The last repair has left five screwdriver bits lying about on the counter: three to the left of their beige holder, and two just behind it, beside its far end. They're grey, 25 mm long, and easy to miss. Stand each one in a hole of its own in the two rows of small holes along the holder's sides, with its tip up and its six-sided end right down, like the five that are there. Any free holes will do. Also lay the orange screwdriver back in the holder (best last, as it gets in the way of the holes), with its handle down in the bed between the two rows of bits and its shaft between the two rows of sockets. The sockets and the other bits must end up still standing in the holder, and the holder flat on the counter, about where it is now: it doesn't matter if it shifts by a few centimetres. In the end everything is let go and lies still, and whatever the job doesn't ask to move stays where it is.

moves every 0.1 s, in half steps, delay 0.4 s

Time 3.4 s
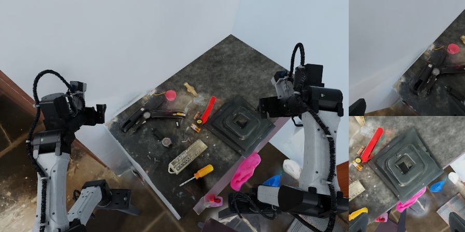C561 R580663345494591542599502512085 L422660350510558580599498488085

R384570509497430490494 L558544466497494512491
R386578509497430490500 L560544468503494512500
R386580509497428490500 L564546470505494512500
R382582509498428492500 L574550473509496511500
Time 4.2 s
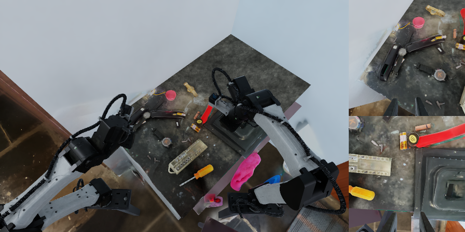C561 R542687343480596520565498576026 L455676335520567572594508466020

R384602497496428498500 L603526486535506488500
R394602497496434500500 L590514492533504484500
R398594500496440504500 L576506495529504482500
R416576505501454508500 L554494503523500483500
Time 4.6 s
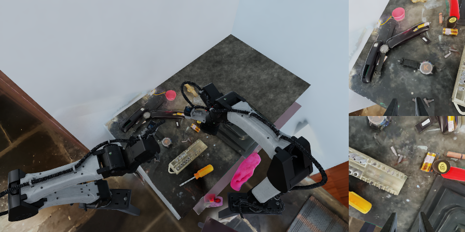C561 R524702344481598510533497594026 L472689327520567572587521456020

R430564508501464510500 L538488506519498485500
R450542505501476510500 L522486507513496489500
R464530500499484508500 L512488507512496493500
R472514496499490508500 L504490506510496497500
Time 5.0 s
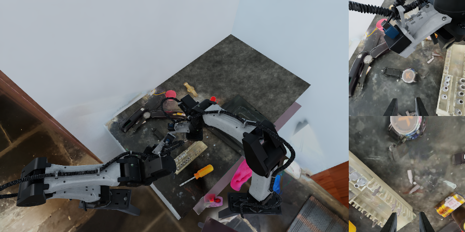C561 R511721343485599499502501600026 L485696324526558577584525452020

R477506491496492506500 L502492506508498499500
R483506487494494504500 L500496504506498500500
R487506485492494502500 L500496504506498502500
R487506483492494502500 L500498502506498502500
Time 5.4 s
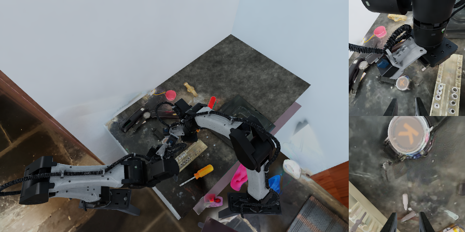C561 R506729345483599500492499600026 L489695324529553579585523453020

R487506483492494502500
R489504485492496502500
R493502490494498502500
R496498496
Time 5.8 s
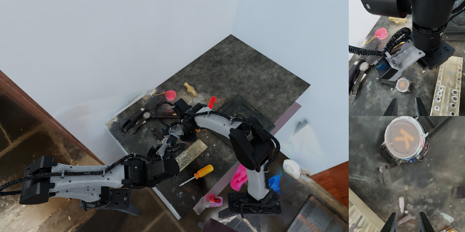C561 R505729345482598501491497600026 L489694324529552580586523454020

R498496500
R498496502
hold
hold
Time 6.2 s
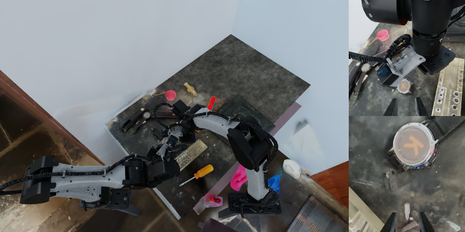C561 R504730343481598498489500599026 L489694325529550582586524455020

R504500498
R506502498
R504502498
R504502498
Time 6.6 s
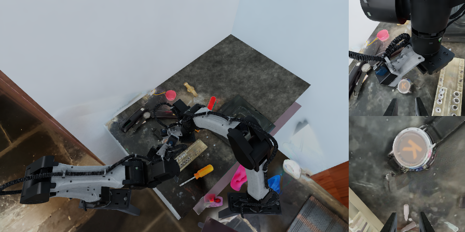C561 R503729344479598498489500599026 L489694325528550582586524455020

R504502498
R504508496
R504512494498500496500
R504518494
R504520494
R504520496
R502518496
R502520498
R502520498
R502520498
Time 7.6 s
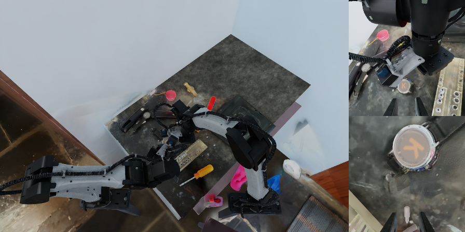C561 R503731343481598497489501599026 L489694325528550582586524455020

R502518498
R502518496
R502520496
R502520496
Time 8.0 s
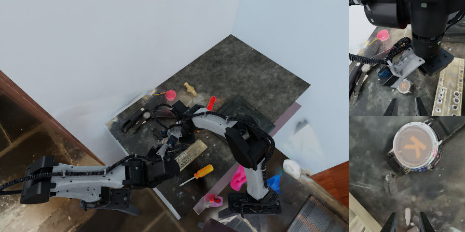C561 R503732343481598496489502599026 L489694325528550582586524455020

R502518498
R502516498
R502516498
R502512498
R500508500
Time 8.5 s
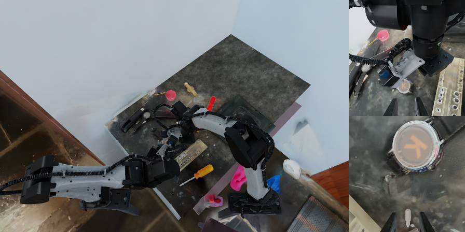C561 R503733343481598496489502599026 L489694325528550582586524455020

hold
hold
hold
hold
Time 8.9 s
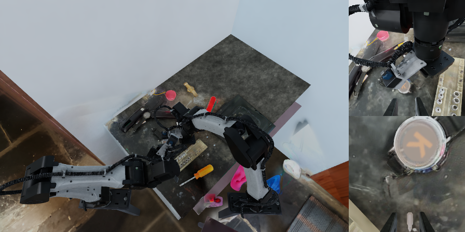C561 R504734343481598496489502599026 L489694325528550582586524455020

R500504502
R500504502
hold
R502504502502500500474
R502504502500502500474
R506504498498502498491
R508504496498502496495
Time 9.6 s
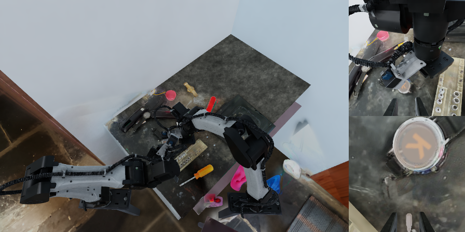C561 R503735343481598496489501599026 L489694325528550582586524455020

R508504496498502496495
R508504496498502496495
R508504496
R508504496
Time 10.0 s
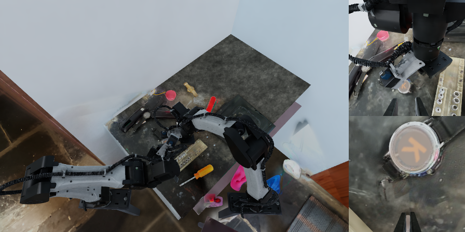C561 R503735344480598498488500599005 L489694325528550582586524455020

R508498494 L504500508
R508494494 L507500516
R508486494 L510508525
R508480494 L514512533
R506470496 L514510531
R506462496 L513506523502502494500
R506452494496506498495 L515496513501502492500
R504440494494510498495 L511492511501500492500
R498426496486528501495 L509490509501500492500
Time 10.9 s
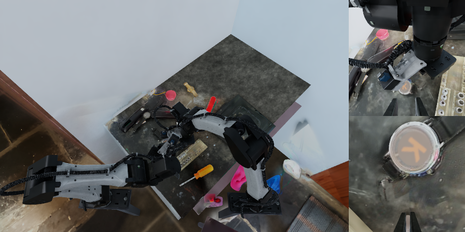C561 R503735344480598498488500599005 L489697327527552581585527455020

R492414497480546503495 L507492510502500494500
R489412491470564504495 L507492510502500494500
R491416483460576504495 L505492510502498494500
R493422478454584503495 L504492508
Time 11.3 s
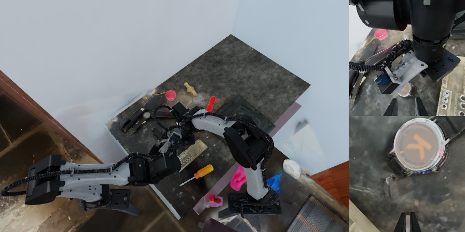C561 R503734343481598496490502599005 L490698328528552581585526454020

R493428476450586501495 L504494506
R495436476446588499495 L502496504
R497442478444590496495
R499448478439590492495
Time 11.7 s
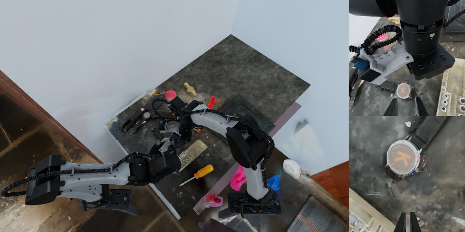C561 R500726343478597492516512598005 L490698329528551581585525454020

R499450478439590490495
R497450478437588488495
R497448478437588488495
R497448480437586486495
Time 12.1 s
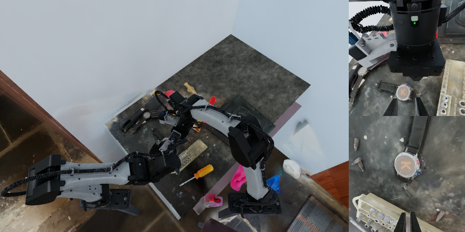C561 R497719341472594482551530580005 L491697329529550582586524455020

R497450478435586484495
R495448480435584480495
R495450480433584478495
R497450480434578478495
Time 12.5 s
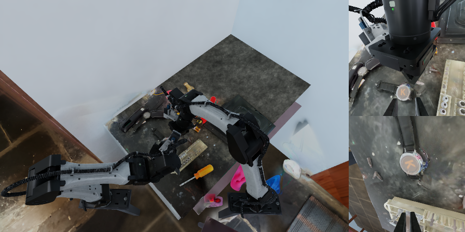C561 R494715339467590472578543545005 L491697329529550582586524455020

R501450480436574478495
R501454482443564482495
R501456486449556483495
R503460488459542487495
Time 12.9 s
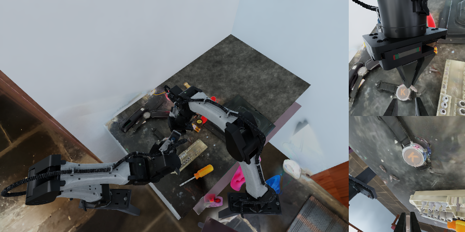C561 R492711337462584463591542502005 L491697329529550582586524455020

R505464492467532490495
R510466493476522494495
R510468495482516495495
R512470497484512497495
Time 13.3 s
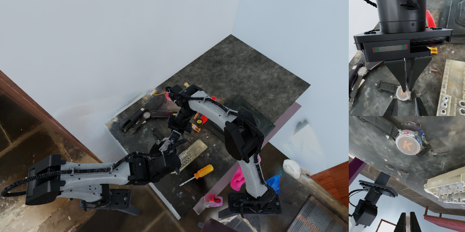C561 R490709336457579456590532469005 L491697329529550582586524455020

R512470497486510499495
R512472497486510499495
R512476495488508499495
R509484491492504497495
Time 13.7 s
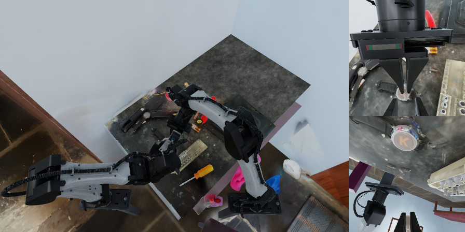C561 R489708335456578455588527460005 L491697329529550582586524455020

R505490490494500496495
R501494492
R500496496
hold
